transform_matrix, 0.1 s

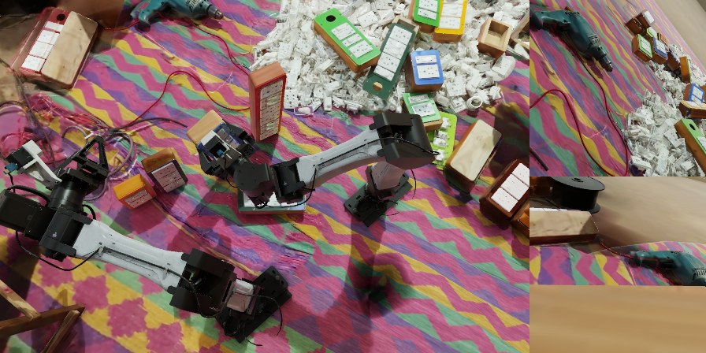R 332 64 247, 100 -2 -9, 1 -97 26, 81. L 430 294 342, 67 -71 -23, -41 -61 68, 93. Camera -26 212 1073, 24 -20 -95, -65 -76 0
right matrix: 0.097 0.005 0.995 0.332 0.257 -0.966 -0.020 0.064 0.962 0.257 -0.095 0.247; gripper: 0.081
left matrix: 0.619 -0.411 0.669 0.430 0.363 -0.606 -0.708 0.294 0.696 0.681 -0.226 0.342; gripper: 0.093

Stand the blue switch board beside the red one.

right matrix: 0.001 -0.117 0.993 0.331 0.052 -0.992 -0.117 0.044 0.999 0.052 0.005 0.270; gripper: 0.039
left gripper: 0.095
